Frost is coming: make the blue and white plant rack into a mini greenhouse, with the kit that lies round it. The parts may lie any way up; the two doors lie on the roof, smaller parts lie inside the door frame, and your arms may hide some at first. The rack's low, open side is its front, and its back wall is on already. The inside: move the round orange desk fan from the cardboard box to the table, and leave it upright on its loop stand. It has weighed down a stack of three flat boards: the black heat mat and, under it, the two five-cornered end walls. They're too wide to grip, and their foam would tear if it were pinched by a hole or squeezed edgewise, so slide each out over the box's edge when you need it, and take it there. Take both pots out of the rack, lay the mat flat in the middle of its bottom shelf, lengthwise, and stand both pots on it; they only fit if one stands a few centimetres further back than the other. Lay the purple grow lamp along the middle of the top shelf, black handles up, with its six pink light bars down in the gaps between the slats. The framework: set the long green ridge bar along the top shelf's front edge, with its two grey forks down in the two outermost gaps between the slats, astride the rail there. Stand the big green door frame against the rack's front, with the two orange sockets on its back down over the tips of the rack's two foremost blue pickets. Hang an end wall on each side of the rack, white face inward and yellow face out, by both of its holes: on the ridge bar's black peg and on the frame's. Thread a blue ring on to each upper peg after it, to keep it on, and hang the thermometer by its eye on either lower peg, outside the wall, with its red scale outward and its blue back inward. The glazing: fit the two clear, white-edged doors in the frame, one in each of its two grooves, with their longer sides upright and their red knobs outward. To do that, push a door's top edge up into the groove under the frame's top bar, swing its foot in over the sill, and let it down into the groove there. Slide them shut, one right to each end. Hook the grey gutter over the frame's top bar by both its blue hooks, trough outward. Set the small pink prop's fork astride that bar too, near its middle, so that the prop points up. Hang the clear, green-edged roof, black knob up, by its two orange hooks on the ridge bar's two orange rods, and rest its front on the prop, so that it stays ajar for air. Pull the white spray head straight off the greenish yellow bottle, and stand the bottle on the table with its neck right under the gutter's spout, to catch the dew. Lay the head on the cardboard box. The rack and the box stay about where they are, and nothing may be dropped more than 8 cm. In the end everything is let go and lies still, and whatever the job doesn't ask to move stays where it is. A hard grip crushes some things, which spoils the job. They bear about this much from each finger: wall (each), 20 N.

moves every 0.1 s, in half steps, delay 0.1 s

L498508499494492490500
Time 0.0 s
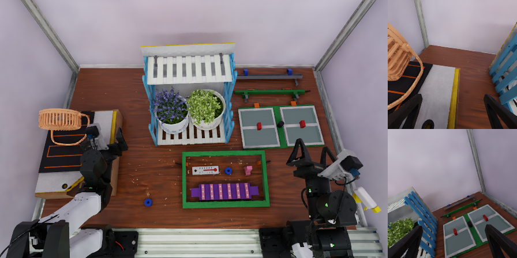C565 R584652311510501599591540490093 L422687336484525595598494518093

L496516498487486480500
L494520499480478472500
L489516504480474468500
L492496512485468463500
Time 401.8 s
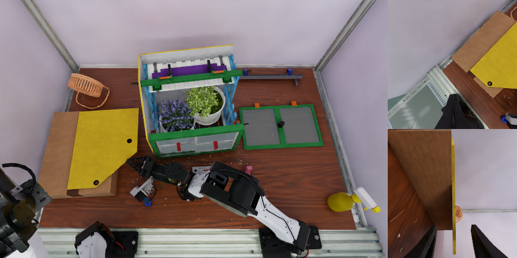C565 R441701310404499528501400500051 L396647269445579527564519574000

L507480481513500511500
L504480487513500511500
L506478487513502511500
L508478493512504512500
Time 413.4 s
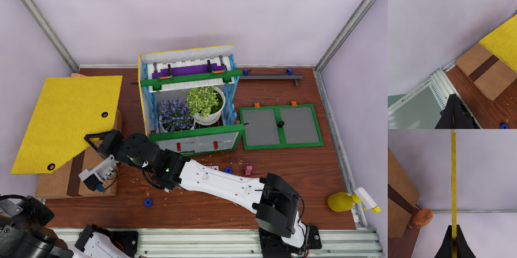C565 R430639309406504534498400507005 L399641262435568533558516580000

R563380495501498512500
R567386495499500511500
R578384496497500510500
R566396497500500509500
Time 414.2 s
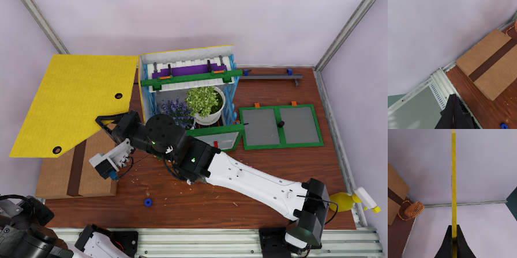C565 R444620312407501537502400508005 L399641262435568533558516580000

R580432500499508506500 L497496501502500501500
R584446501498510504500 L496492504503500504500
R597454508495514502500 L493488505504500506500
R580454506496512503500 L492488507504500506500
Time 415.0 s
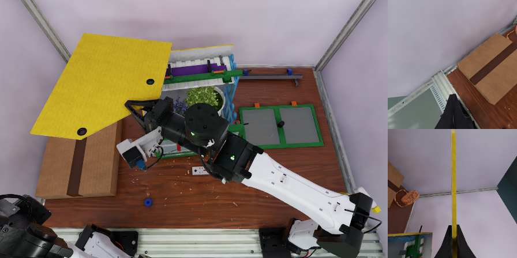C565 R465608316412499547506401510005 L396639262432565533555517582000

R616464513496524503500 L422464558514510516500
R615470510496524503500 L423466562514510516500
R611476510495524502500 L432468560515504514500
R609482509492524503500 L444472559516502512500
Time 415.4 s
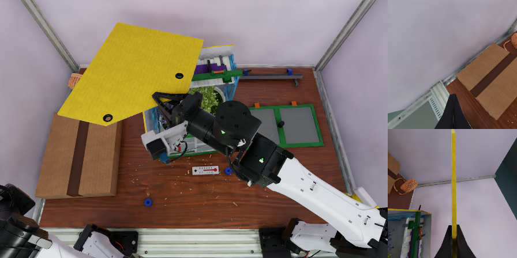C565 R481604319418499557508401511005 L387636270431561539559515579000

R609484509492524503500 L456476563517502511500
R611486510491524505500 L471478564516502508500
R612486508492526507500 L485482566517504506500
R610486507491526509500 L495484569516506503500
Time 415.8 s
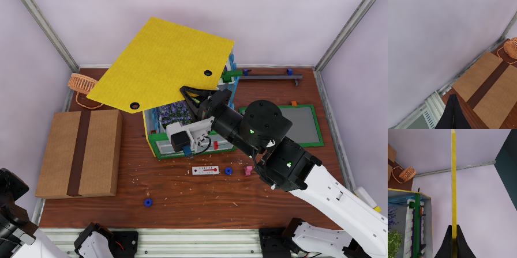C565 R496603322425501566511402513005 L383635280433557547564513576000

R607488508489526513500 L505484567518506504500
R606490510488526514500 L510482570518506504500
R604492511488528516500 L516484571518506504500
R602498510487528518500 L523480571519508503500
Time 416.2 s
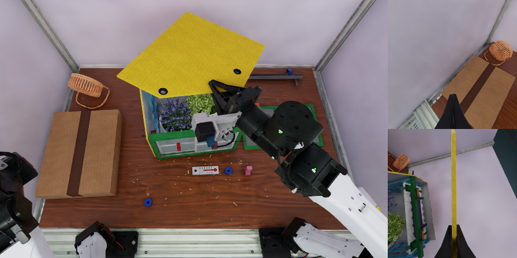C565 R511602326435500576518403516005 L387634291438555557572509569000

R602502510486528520500 L526480573521508503500
R596506509488528521500 L528478570521508503500
R591508509488528521500 L533478570521510503500
R586508507488526521500 L537476570521510503500
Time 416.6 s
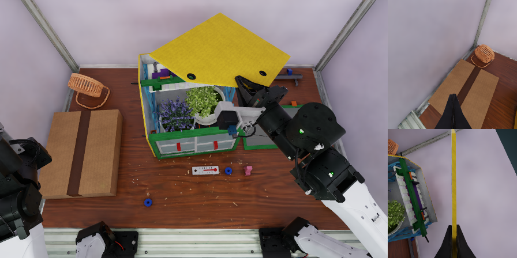C565 R525604330446500584529406519005 L394634303445551566579505561000

R585508508488526521500 L541476571521512503500
R585510508487526522500 L546478570521512502500
R584514506486526524500 L550478567521512502500
R580514506487526522500 L551476563521512502500
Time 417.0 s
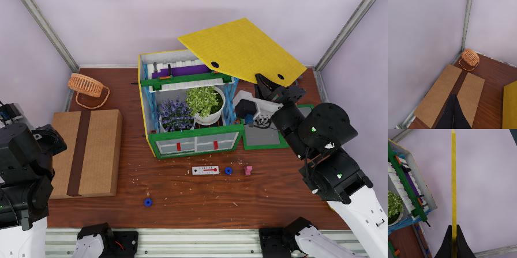C565 R537606334458502591540411520005 L403633313453546575586503552000

R576516504486524524500 L556474559521512502500
R572516502487524527500 L559476556522512500500
R568516502488524525500 L559478552521510499500
R560518501489522528500 L564478547521510497500
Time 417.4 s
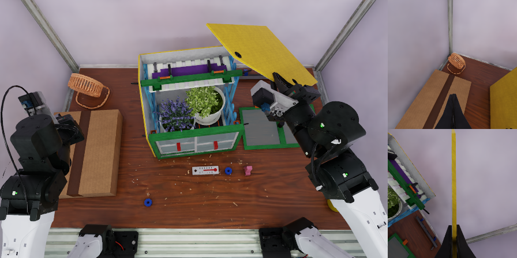C565 R548610337470505595552417521005 L414632322463541583591500541000

R555518501489522530500 L567478544522510495500
R552518499489520530500 L566480539521510495500
R544518497490520533500 L565480535521510495500
R538516496494518535500 L569476532521510493500
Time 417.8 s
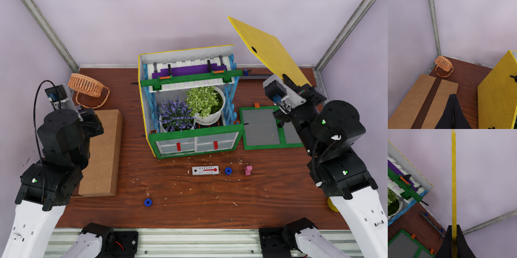C565 R555615340480509597564426520005 L426632329472537588595498531000

R533518496494516535500 L571480528519510494500
R529518496496516536500 L574486526517510493500
R522512495497516538500 L576488522516510490500
R516512495498514539500 L580490519516510490500
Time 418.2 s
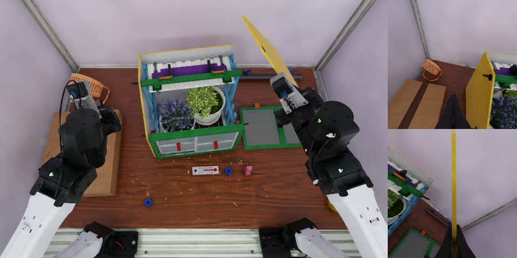C565 R558621341485514598576438520005 L439631332482533593598494521000

R515514496498514539500 L582490514516510490500
R514518498498514541500 L584492510514510489500
R514518498498514541500 L581494509515510487500
R513518500496514540500 L581496504513510487500
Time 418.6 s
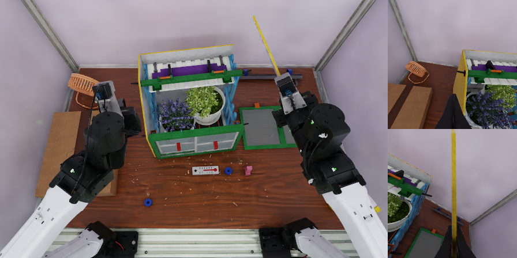C565 R559628342489517598586453519005 L454632333492529595599491511000

R513520500497514538500 L582498500512510488500
R513522502495514538500 L584498497511510487500
R509530504492512539500 L583500494511510487500
R505534507490512538500 L580504491511510487500
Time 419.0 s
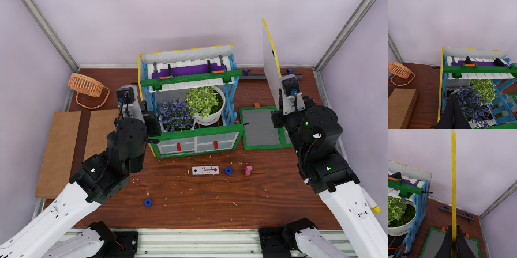C565 R560633343490521597594470516005 L469633332502526596599487501000

R503534508490510538500 L580506488509510487500
R495538511489508537500 L580506482509508487500
R486538515488506534500 L579506479508508488500
R478538518486504533500 L579510476508508488500
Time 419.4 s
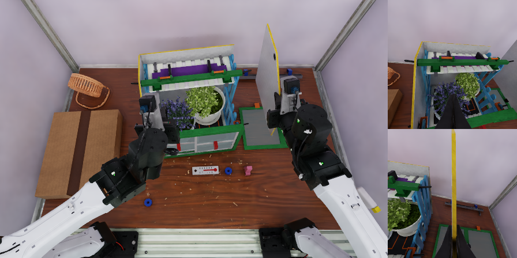C565 R559642346491528596598487513005 L483636329512524596598484492000

R473536518489502528500 L575512475506508487500
R473530518492500525500 L574514472506508487500
R470522516496498522500 L573514469506508487500
R475520510500500513500 L573516465504510487500
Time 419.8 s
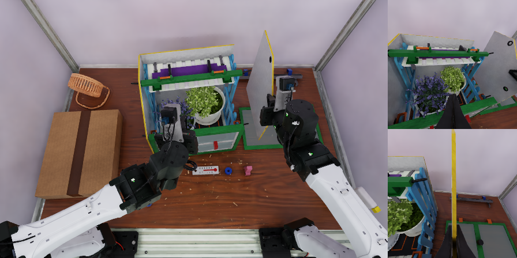C565 R557649349491535593599498510005 L495639325520522596597482484000

R482520505504500506500 L570518461504510488500
R487520498506500501500 L570518458504508488500
R488516496505502498500 L567520455503508490500
R483512494504502497500 L565524454503508490500
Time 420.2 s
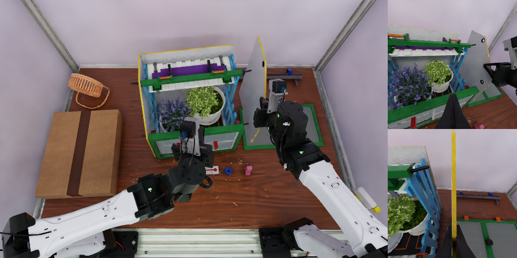C565 R553657350488538592599502512005 L508643317529521593595479475000

R479510492 L560526456502508492500
R487504494503502499500 L542518469502504492500
R498500495 L533516474501504494500
R504492497 L526516475500504496500
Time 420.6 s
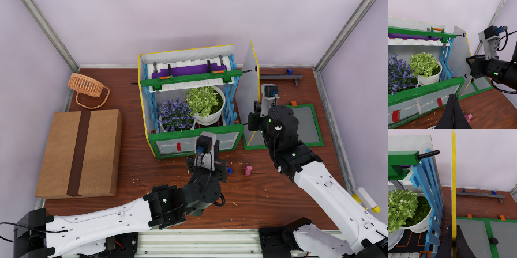C565 R550660350488539591599501513005 L518647309536520591592478468000

R502490496504502502500 L527518473
R502490496 L526520475500504500500
R500490496 L520520481
R500490496 L514516485
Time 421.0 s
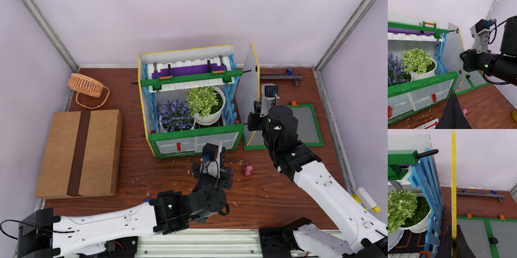C565 R550660350488539591599501512005 L522649305539521590591478465000

R500492496502500501500 L513512487501500498500
R500492496 L513512487
R502492496 L512514488501500498500
R500492496 L512514488500500500500
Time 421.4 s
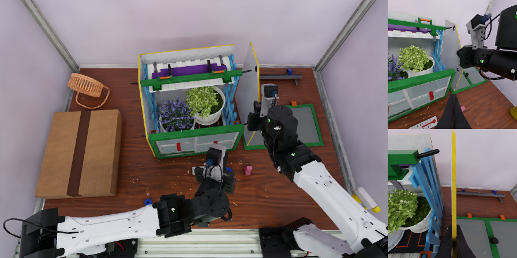C565 R549660350488539591599501513005 L524651303541521589591479463000

R502492496 L509514491
R502494496 L507510495
R501496498 L504506497
L503506499
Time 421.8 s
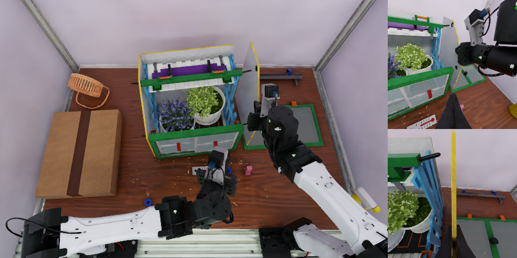C565 R549659349488538592599502513005 L525652302542521588590479462000

L503504499
L503504499
L503504499
hold
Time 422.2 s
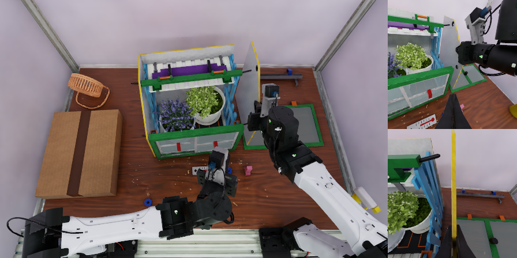C565 R550659349488538592599502512005 L525652302541521589591479463000

hold
hold
hold
hold
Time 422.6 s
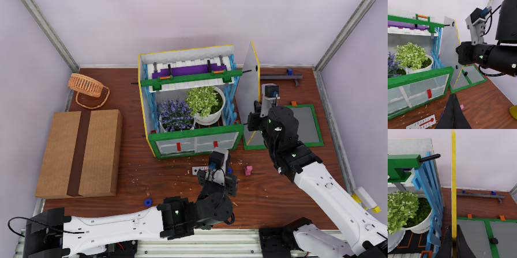C565 R549659349488538592599502512005 L525652302541520589591479464000

hold
R496504498
R490506497501502498500
R486506497501506498500
R489508499501506498500
R499508502501506498500
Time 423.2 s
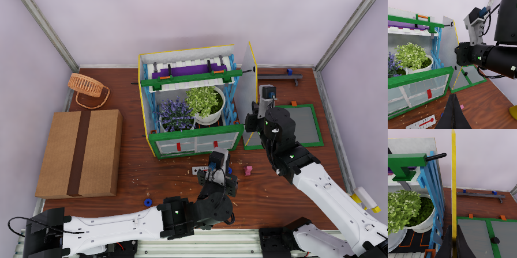C565 R547659348488537592599501513005 L525652302541520589591478464000

R506508505
R504508506
R502508505
R502508505
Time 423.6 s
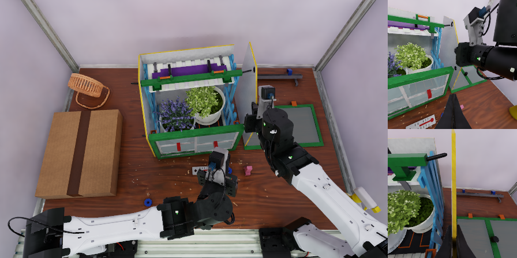C565 R547659348490537592599500511005 L525652302541520589591478464000

R500506504
R500502504
R500498504
hold
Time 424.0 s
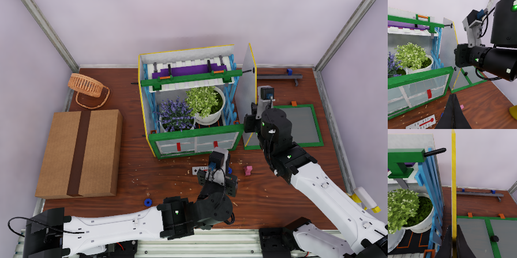C565 R547660348491538592599500510005 L525652302541520589591478464000

hold
hold
hold
hold
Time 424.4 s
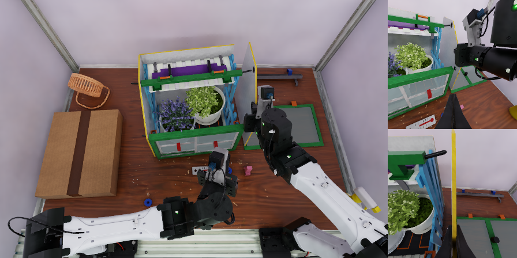C565 R547660349490537592599500510005 L525652302541520589591478464000

hold
R494502499
R487502498501500503500
R490502497
R484502497
R484502497
R482504496500500500500
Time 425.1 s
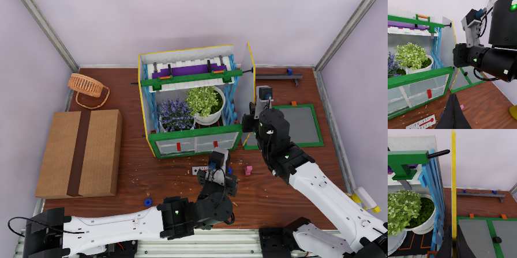C565 R546660348490537592599501510005 L525652302541520589591478464000

R488504496
R495500497
hold
hold
